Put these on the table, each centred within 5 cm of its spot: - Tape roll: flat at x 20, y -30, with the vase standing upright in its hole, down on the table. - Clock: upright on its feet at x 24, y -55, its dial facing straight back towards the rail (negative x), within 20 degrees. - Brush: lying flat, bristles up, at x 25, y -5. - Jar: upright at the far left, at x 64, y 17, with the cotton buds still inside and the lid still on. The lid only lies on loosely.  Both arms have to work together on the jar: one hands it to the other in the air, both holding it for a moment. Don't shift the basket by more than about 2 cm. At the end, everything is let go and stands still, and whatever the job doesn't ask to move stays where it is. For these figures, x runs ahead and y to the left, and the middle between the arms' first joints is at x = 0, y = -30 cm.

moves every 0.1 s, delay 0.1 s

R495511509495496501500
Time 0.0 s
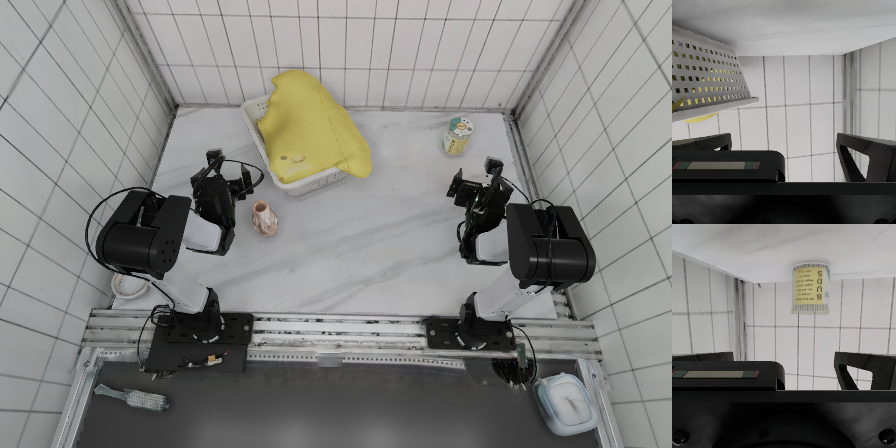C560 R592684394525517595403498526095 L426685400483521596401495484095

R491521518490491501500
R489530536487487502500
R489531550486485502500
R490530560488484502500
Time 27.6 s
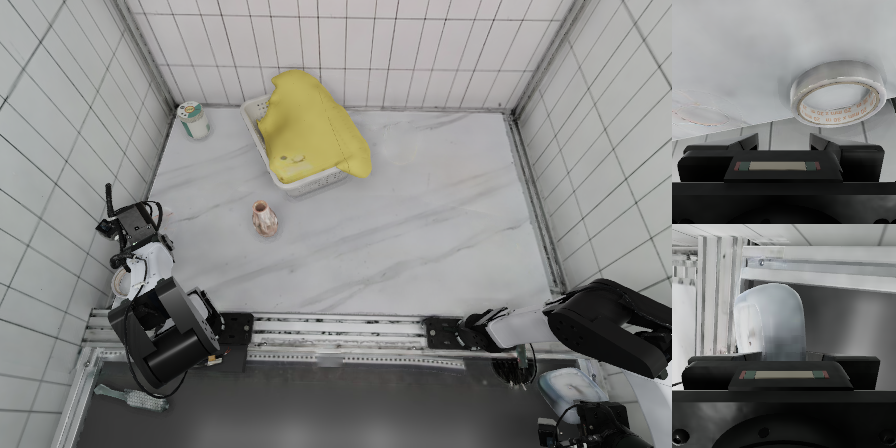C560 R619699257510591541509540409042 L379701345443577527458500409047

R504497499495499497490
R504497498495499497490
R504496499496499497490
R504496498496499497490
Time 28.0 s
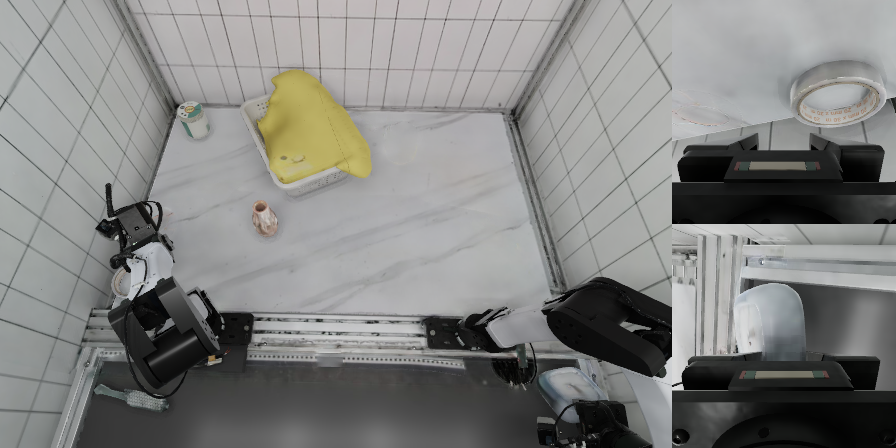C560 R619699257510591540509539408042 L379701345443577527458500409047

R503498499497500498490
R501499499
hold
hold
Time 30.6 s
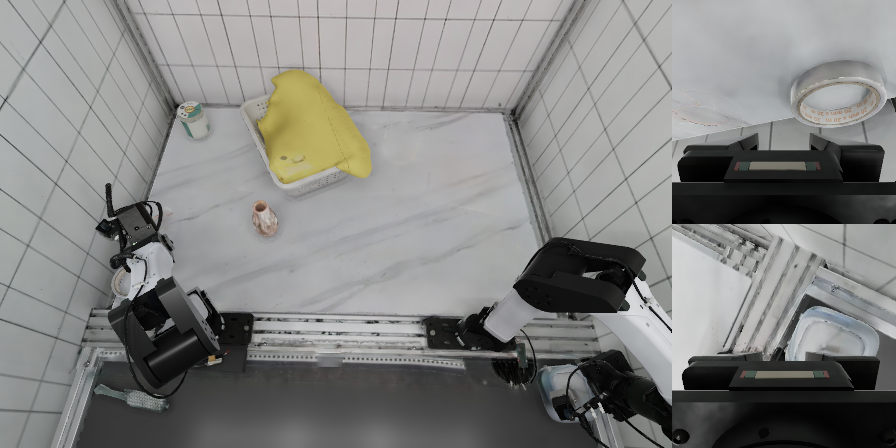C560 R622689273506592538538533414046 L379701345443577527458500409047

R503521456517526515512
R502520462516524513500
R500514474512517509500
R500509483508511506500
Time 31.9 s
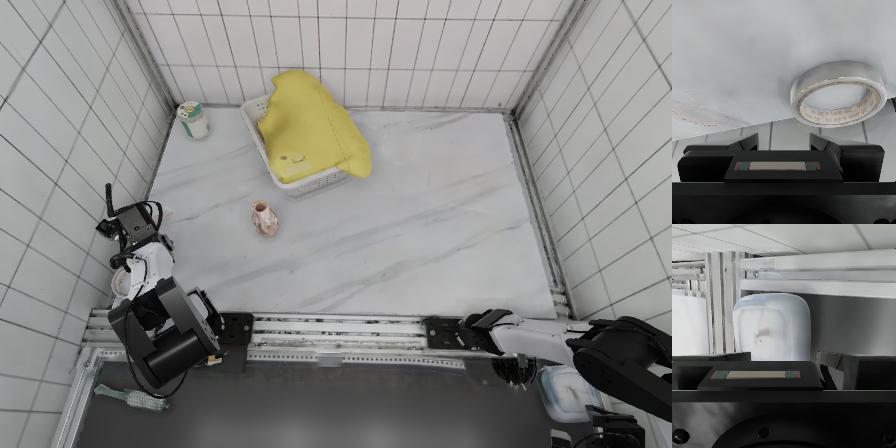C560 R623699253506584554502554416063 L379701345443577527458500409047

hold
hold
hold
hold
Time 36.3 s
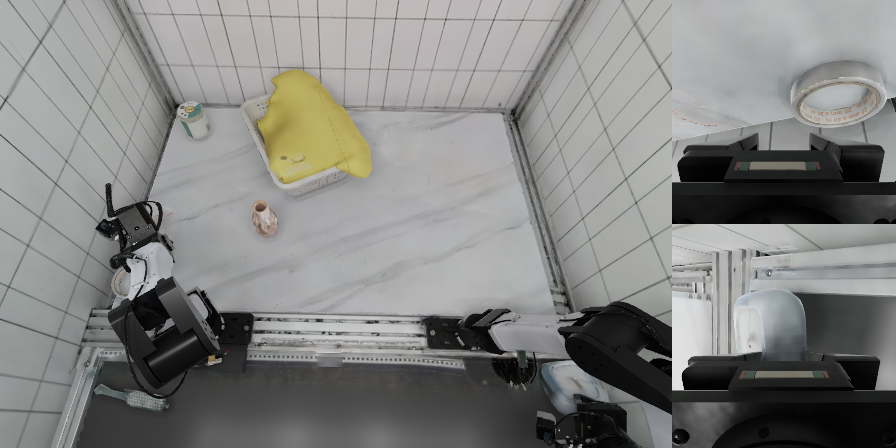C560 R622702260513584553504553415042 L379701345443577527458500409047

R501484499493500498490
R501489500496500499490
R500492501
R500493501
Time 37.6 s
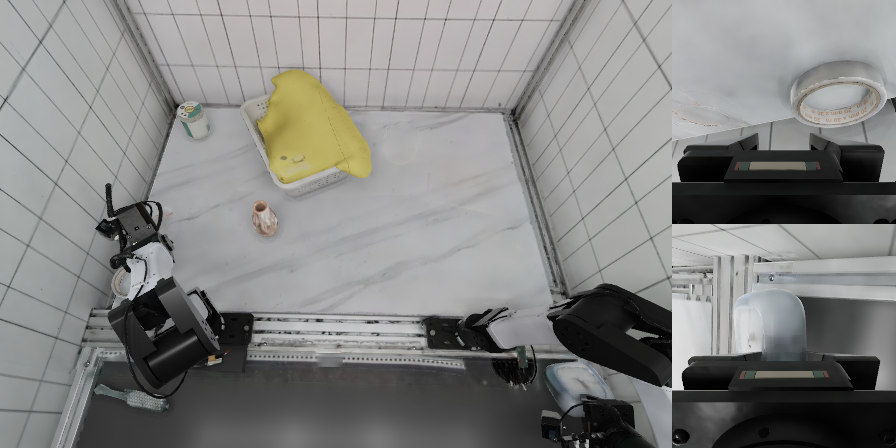C560 R622698260514587547504547412042 L379701345443577527458500409047

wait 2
R499491512499493498490
R497483526499487496490
R494473545497477493490
R490468558496470491490
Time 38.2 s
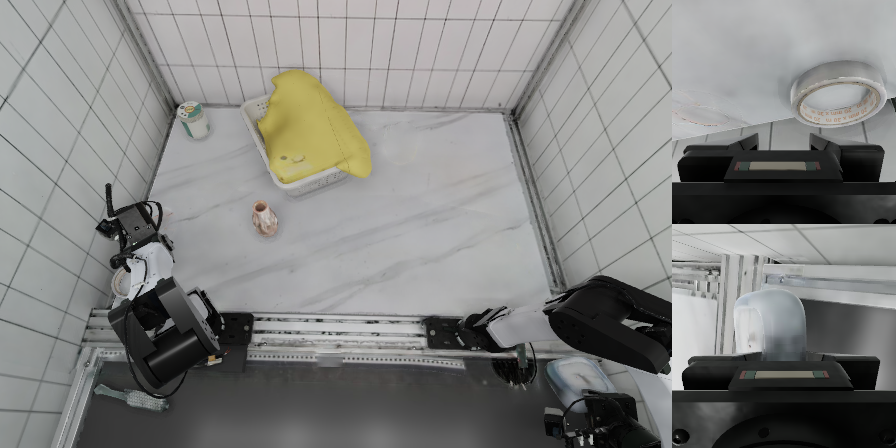C560 R623694264513588546513544411042 L379701345443577527458500409047

R487469563494465489490
R485473562493463488490
R484480558493463488490
R484485554492463488490
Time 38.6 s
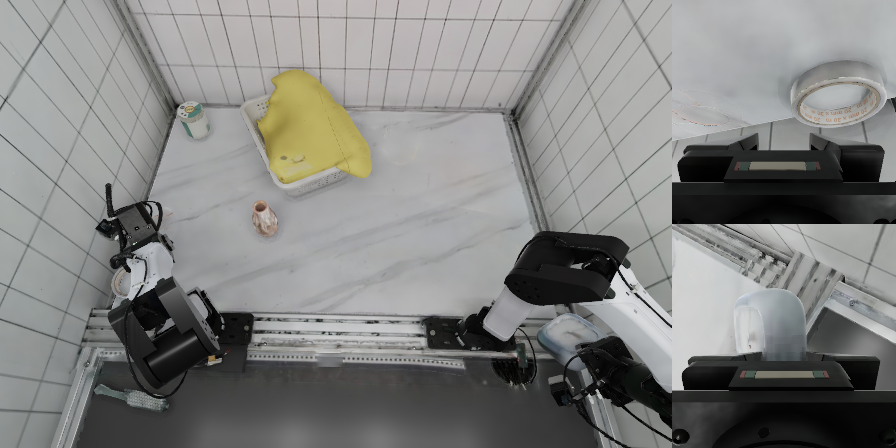C560 R621683284509591540549531419042 L379701345443577527458500409047

R485490549492463487490
R487493545493463486490
R488496541494463485490
R490499539494463485490
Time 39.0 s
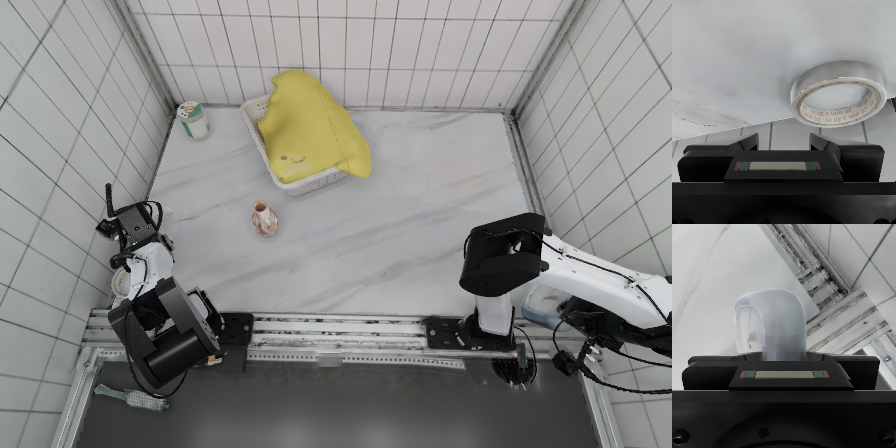C560 R615677302506593535582515445042 L379701345443577527458500409047

R491500538495463483490
R493501538497463482490
R496501538499464480490
R498501540500464479490
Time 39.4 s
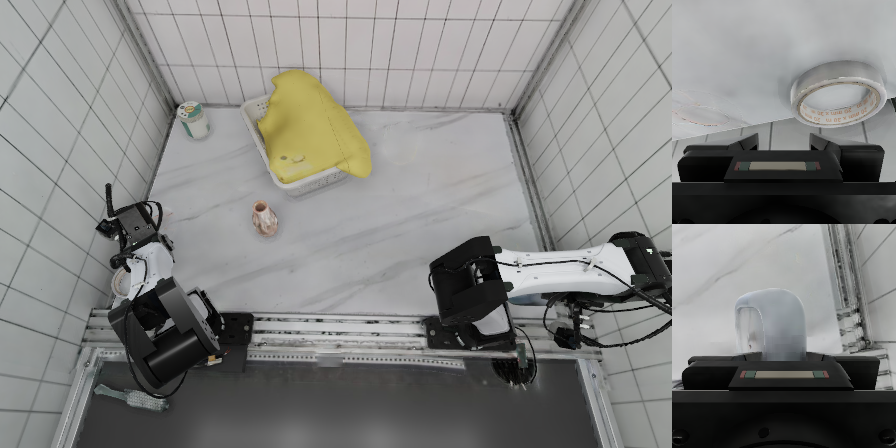C560 R607676317504594533599501485042 L379701345443577527458500409047

R497500542502465479490
R497499544505466478490
R495499546507467478490
R493498549509467477490
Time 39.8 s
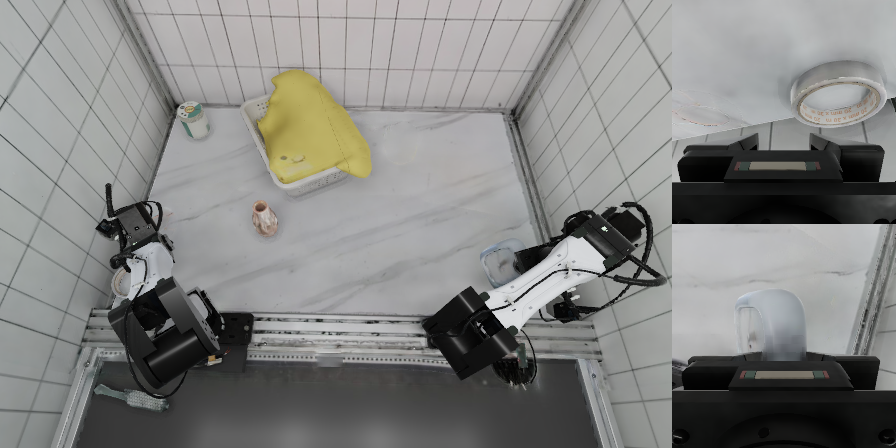C560 R598676328503594535595486529042 L379701345443577527458500409047

R489496551512467477490
R487494554514467477490
R482492556516468478490
R478490558518468478490
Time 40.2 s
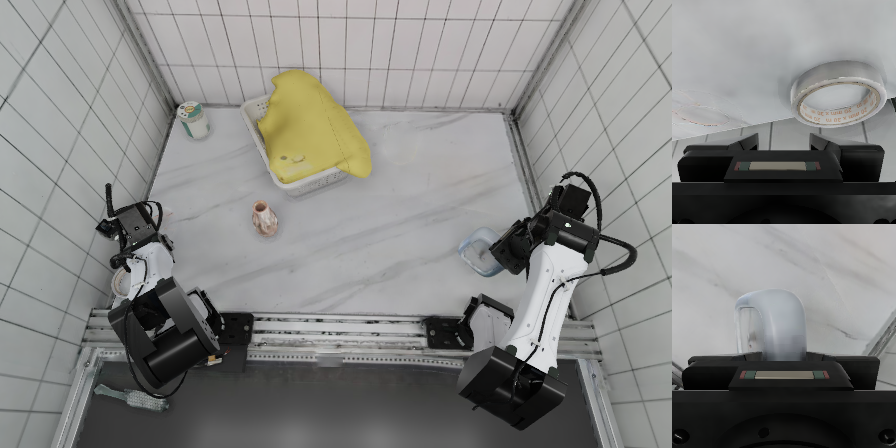C560 R588677338501591541570470565042 L379701345443577527458500409047

R472488560520468479490
R467486561522468480490
R462489559522470482490
R458492556522472484490
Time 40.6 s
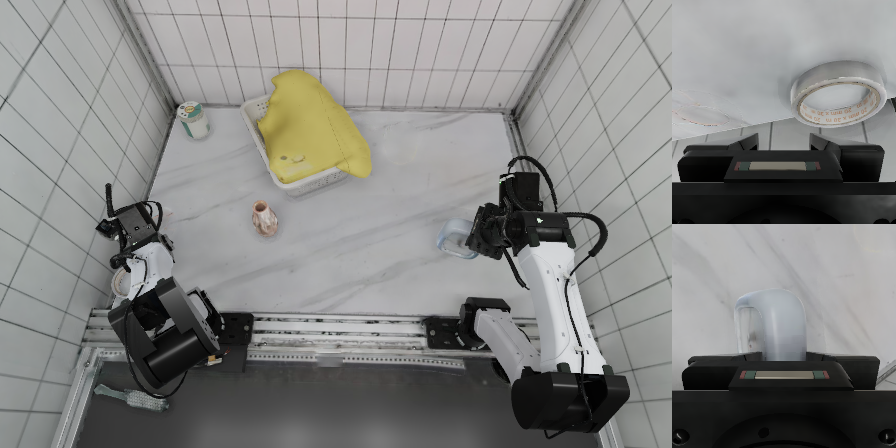C560 R575677349496588548533456583042 L379701345443577527458500409047

R470508538514480489490
R483521522507488494490
R496516517506496497490
R499504519508498498490
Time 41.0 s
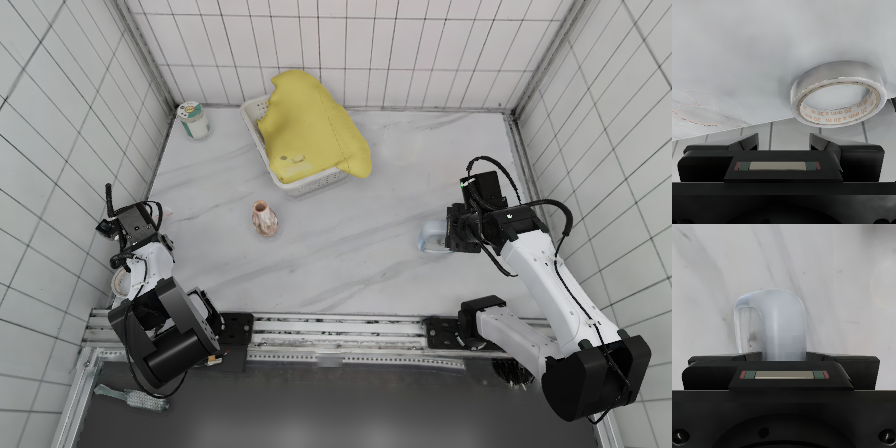C560 R565685352493588546509454589042 L379701345443577527458500409047

R498492525512499499490
R498489526512499499490
R498490525512500499490
R498490524511500499490
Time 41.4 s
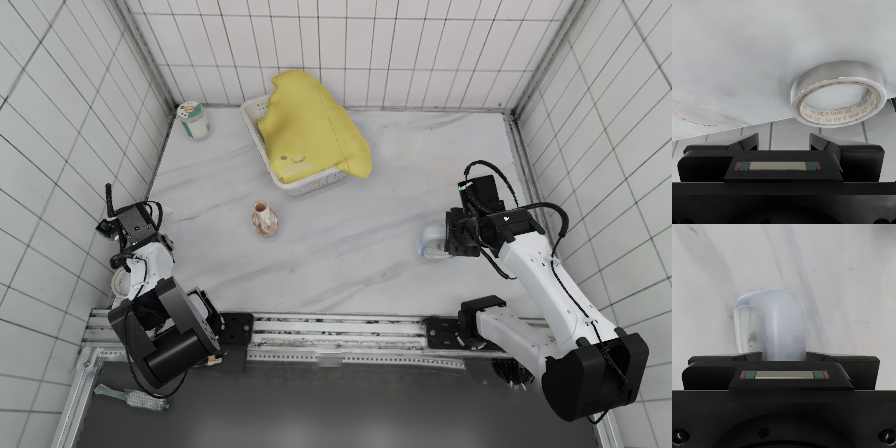C560 R566686351493589545508455589042 L379701345443577527458500409047

R498491523511500500490
R497492520509500500490
R497492516508500501490
R498493512506500501490
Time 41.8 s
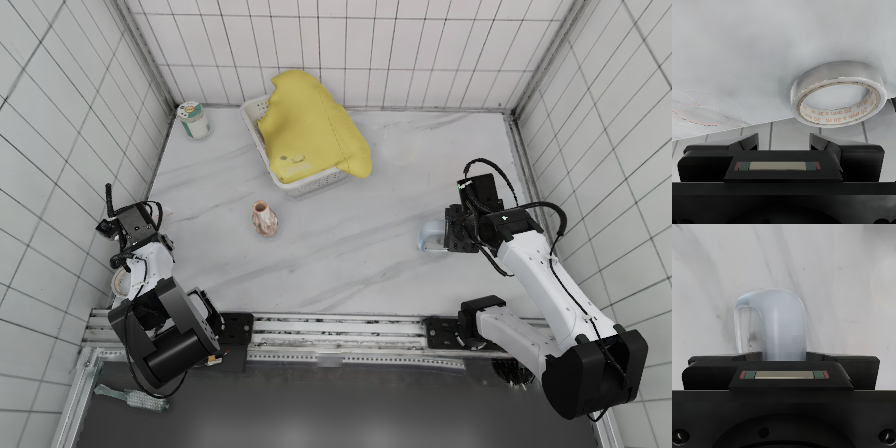C560 R566686355495587550507451587042 L379701345443577527458500409047

R498494508504500501490
R499496505
R499498502
hold
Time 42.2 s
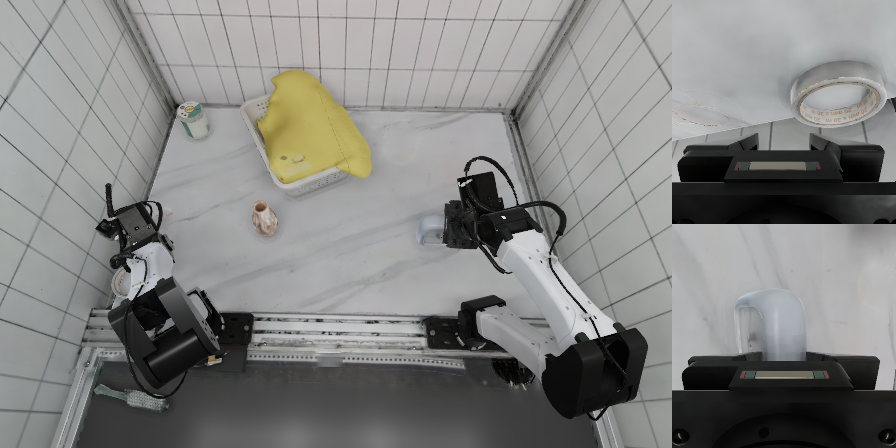C560 R565684357494584553507447585042 L379701345443577527458500409047

hold
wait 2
R499503504503500501490
R497506509505500502490
R498512506504500501490
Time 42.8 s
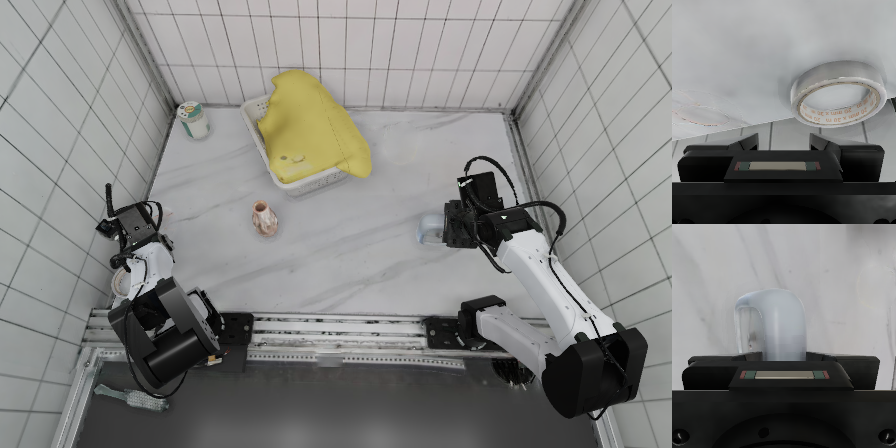C560 R565685358494584554507446584042 L379701345443577527458500409047

R499516502501500501490
R501515498499500500490
R501513495498500500490
R501509496498500500514
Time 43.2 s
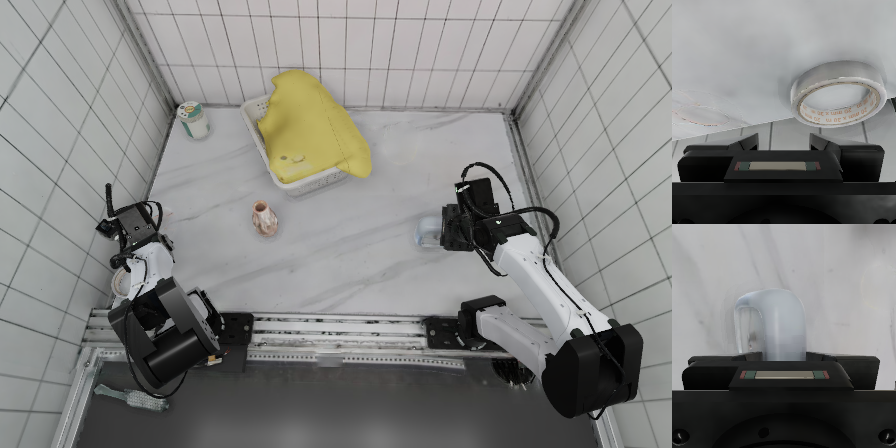C560 R565689358494584555507446584042 L379701345443577527458500409047

R501507498499500500511
R500504499500500500510
R501505497
R501507495
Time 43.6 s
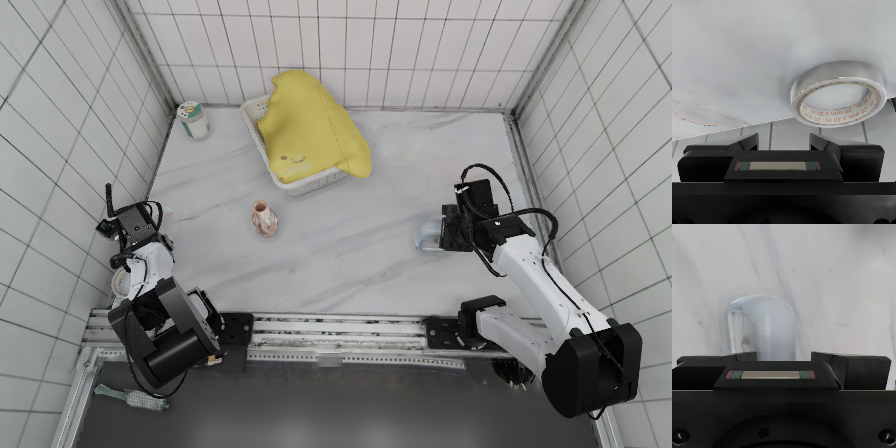C560 R565689359494583555507445583052 L379701345443577527458500409047

R501507495
R501506495
R501503497
R501502497
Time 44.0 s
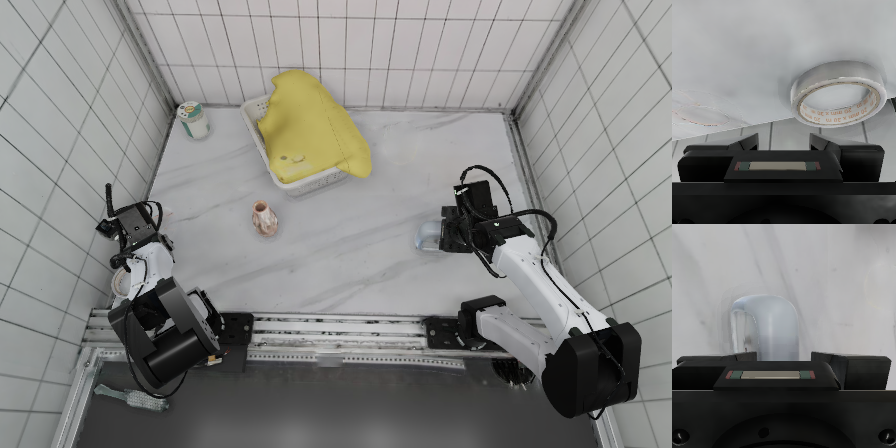C560 R565691358494584555507446584052 L379701345443577527458500409047

R501501498
R500501498
R500501498
R500501498
R501501499
hold
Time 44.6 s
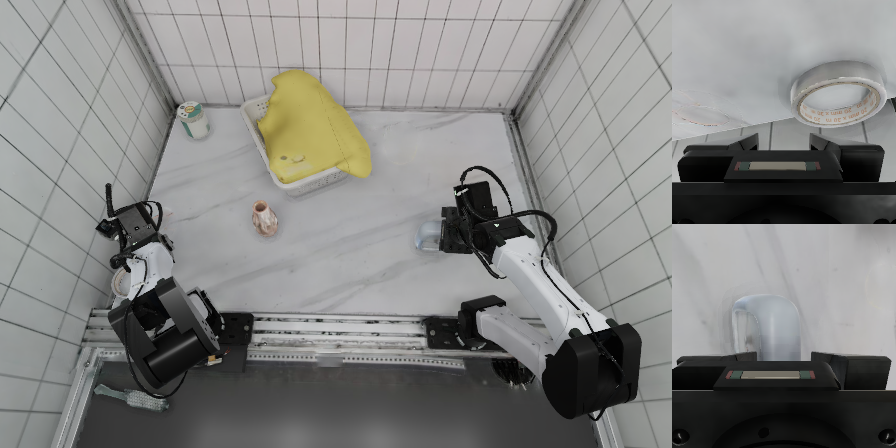C560 R565691358494584555507446584052 L379701345443577527458500409047

hold
hold
R500500499499500500533 L491498504505498504500
R500500500499500500533 L482496507509496507500
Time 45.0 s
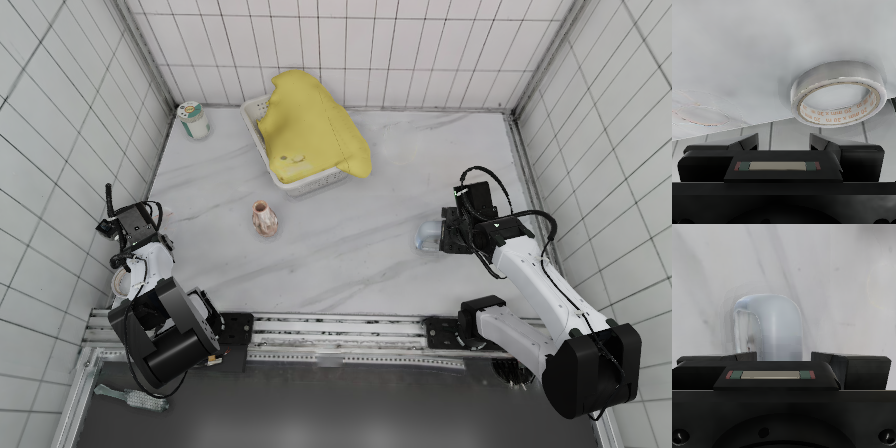C560 R565691357494584554507446584059 L379701345443577527458501409047

R500499500500500500519 L477505511510497508500
L477513514509499508500
L485522510504501504500
L491525504501501501500
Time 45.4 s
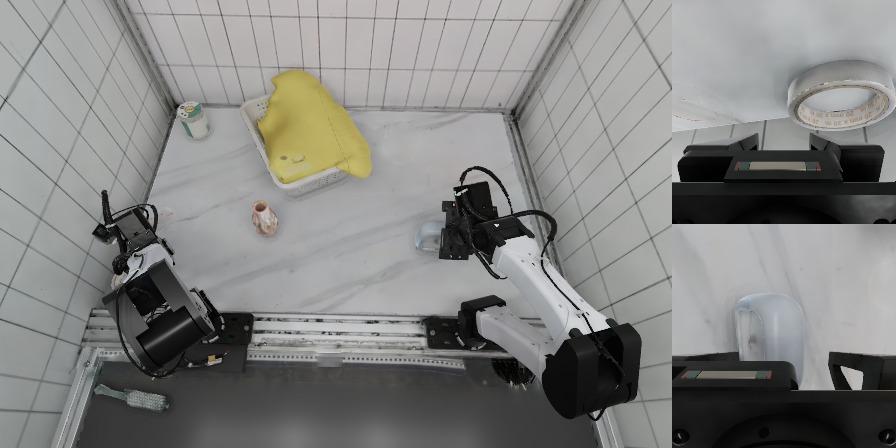C560 R565691357494584554507447584085 L374706346439574528462503408047

R504495486494500499500 L497520499498501498500
R508492470488500497500 L503520493495501496500
R507474472491500498500 L504512495496501497460
R504459480496500499500 L503509497498502498460
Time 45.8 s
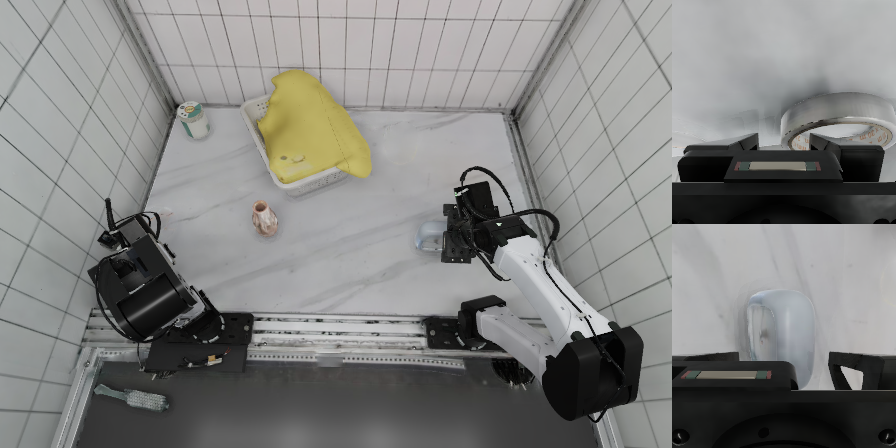C560 R566690353496587549506452587085 L374713344441577524462501407037

R499457495503500501500 L502505499499502499474
R496463506507500503500 L504507498499502498489
R497479505505500502500 L504507498498501498489
R498488503503500501500 L504507498498501498489
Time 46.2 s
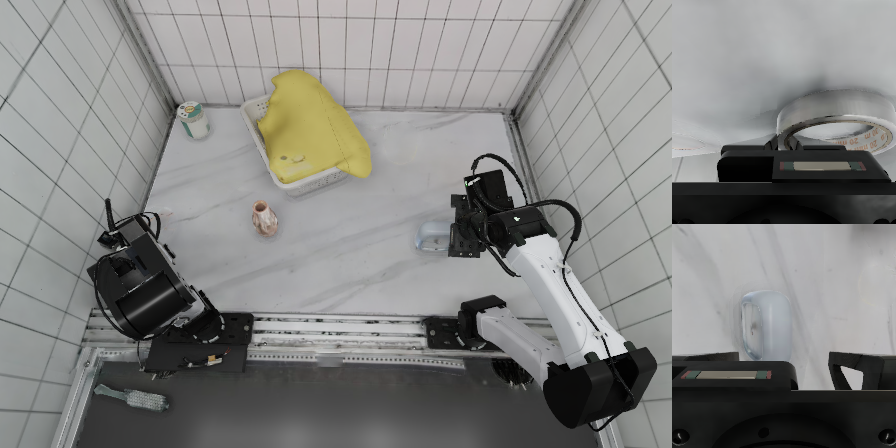C560 R566678352495585552506449586085 L373713344440576525462500407012

R498493502 L513510488493501493490
R499494502 L522513478488501488490
R499493502 L523502477487501487490
R499493502 L521490478487501488490
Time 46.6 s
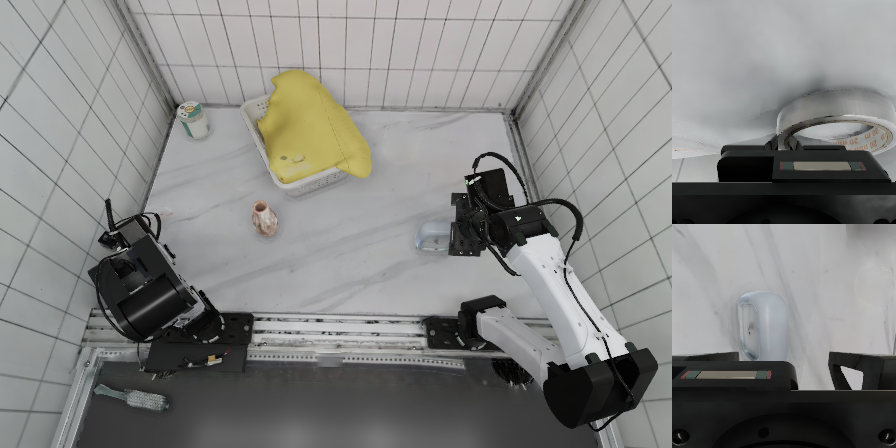C560 R566677352494585552507448585085 L374713343442578524462500408012

R499494502 L513478487492500492490
R499496501 L501464498498500499490
L491460510504500504490
L486461515508500508490
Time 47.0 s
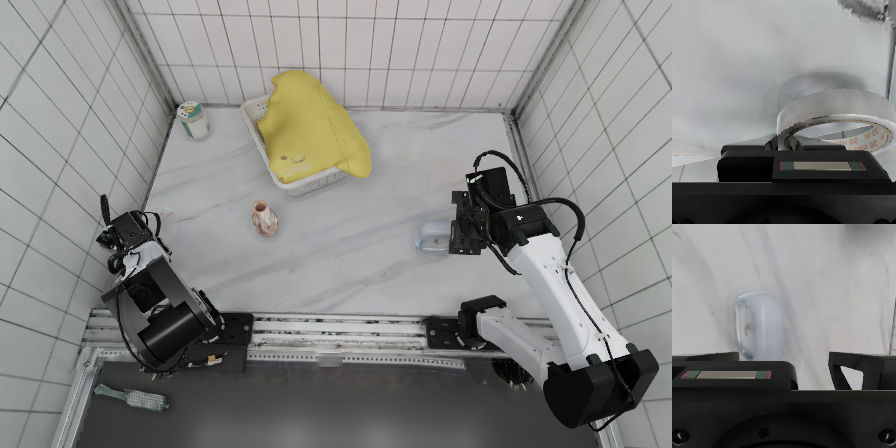C560 R566676353494585553507447585085 L377707340447582519461496408012

L489473512506500506490
L492482508504500504490
L493485507503500503490
L493485506503500503490
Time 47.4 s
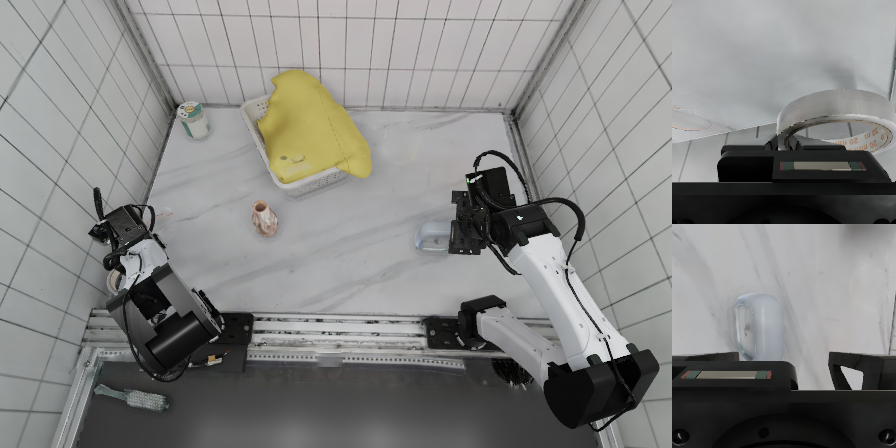C560 R566675353494584553507447585085 L376702342445580522461499408012

L493485506503500503490
L493485506503500503490
L494487505502500503490
L497492503
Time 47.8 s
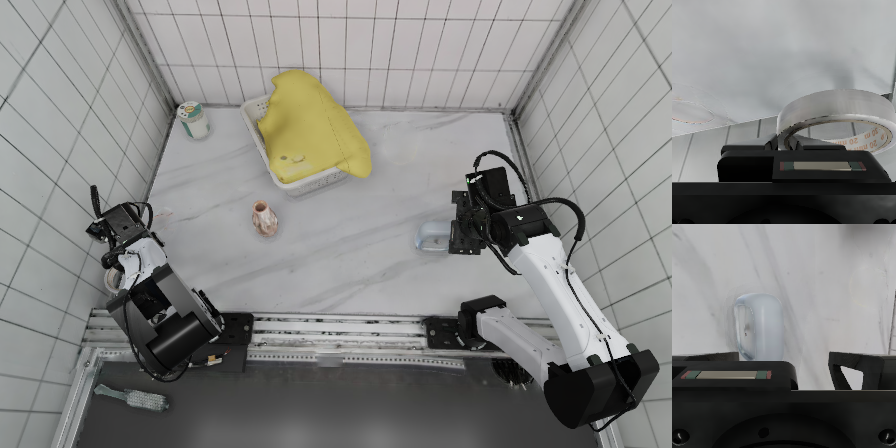C560 R566675353494584553507447585085 L375700343444579524461500408012

L499497500
hold
hold
hold
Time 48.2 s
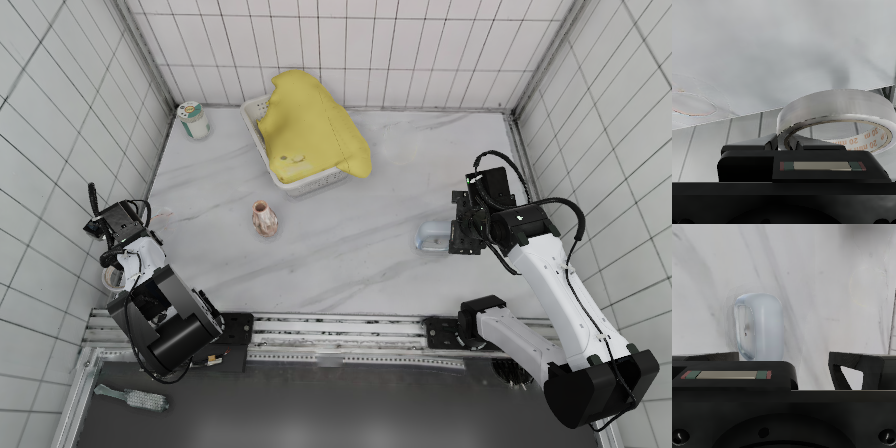C560 R566675353494584553507447584085 L374699344443578524461500408012

hold
L515504500497507498490
L531507500493514494490
L550505505492525493490
L564505507490532491490
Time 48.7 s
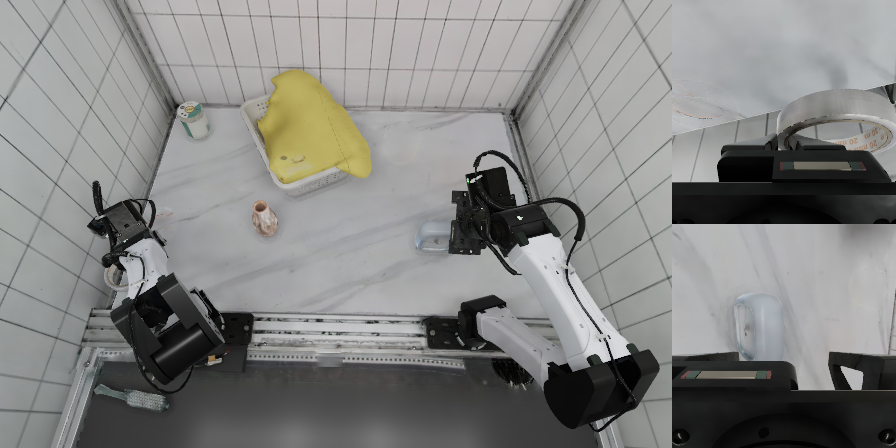C560 R566675353494584553507447584085 L378698345445579527454499411012

L570498510492538493490
L571493509492540494490
L568484510495540496490
L565477512497540497490
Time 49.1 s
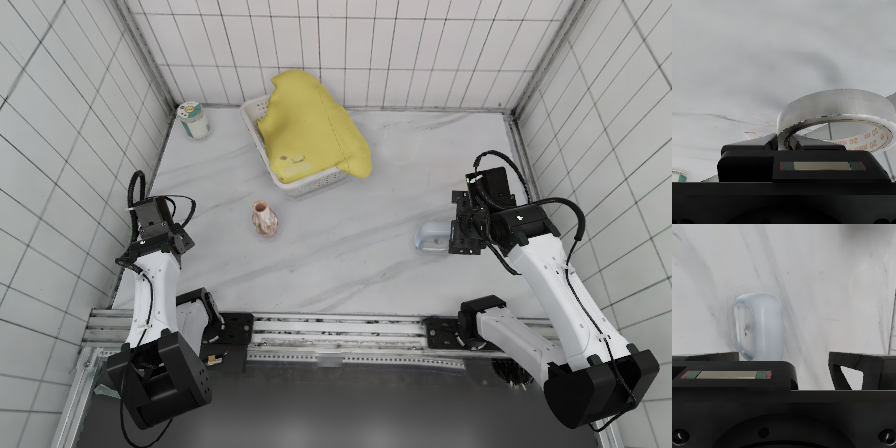C560 R566675353494584553507447584085 L399694349461581544423497437012

L565475512499541497490
L565474511500541498490
L568475509501541498490
L570475508501542498490
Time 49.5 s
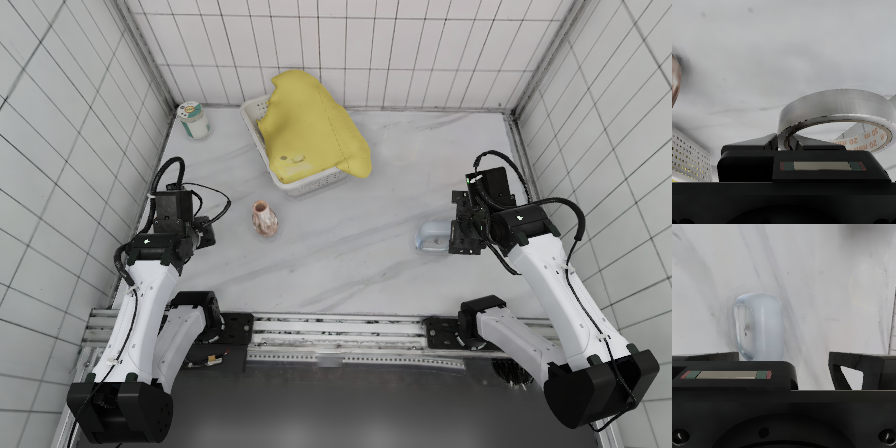C560 R566675353494584553507447584085 L419683354485579559403499477012

L572475507502542497490
L573475507503541497490
L579478505503542497490
L583479504505543496490
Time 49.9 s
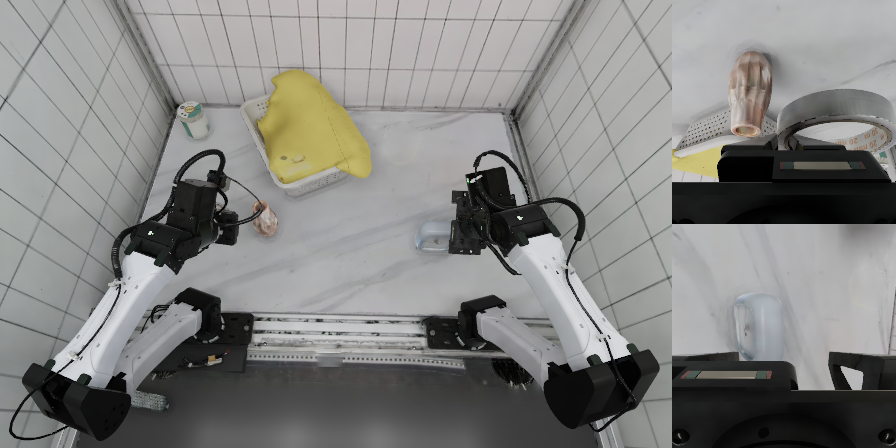C560 R566675353494584553507447584085 L441674355514577562402500522012

L590480503507543494490
L595480503509543493490
L602486499511544491490
L606490496512545489490
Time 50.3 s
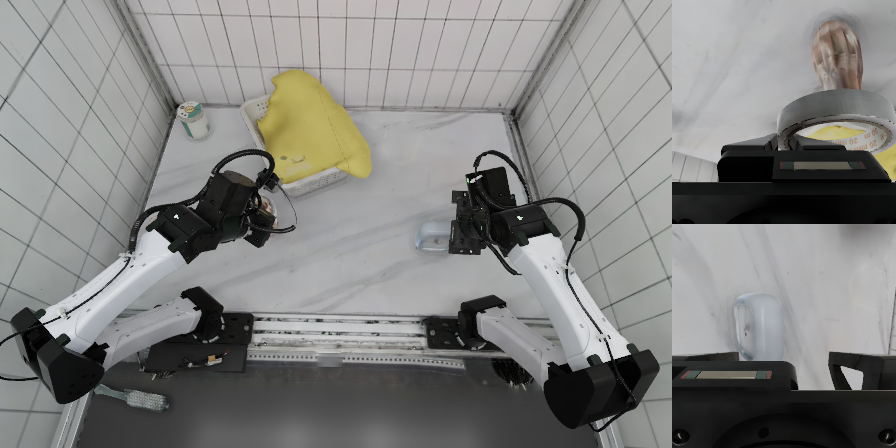C560 R566675353494584553507447584085 L466670353541576551422500563012

L604504490513545488490
L600513486513545487490
L585533482511541489490
L570553477509539492490
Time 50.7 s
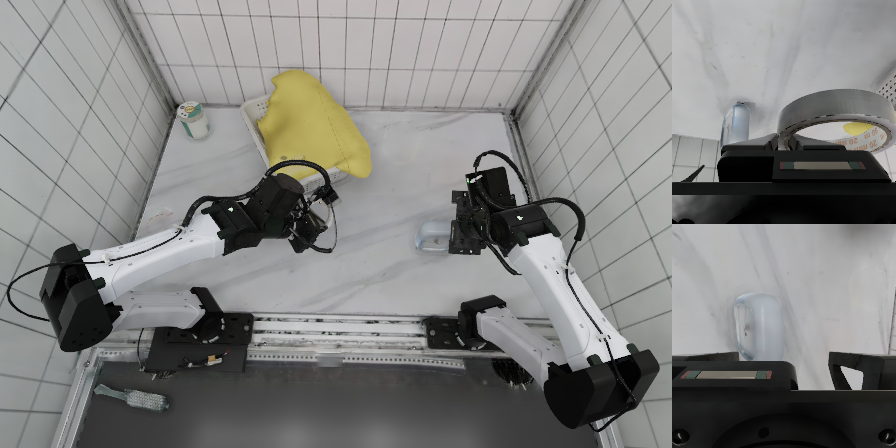C560 R566675353494584553507447584085 L495676349563571532457498590012

L544565477505529496490
L526565480502522498490
L505558481497513503490
L492555480493507507490
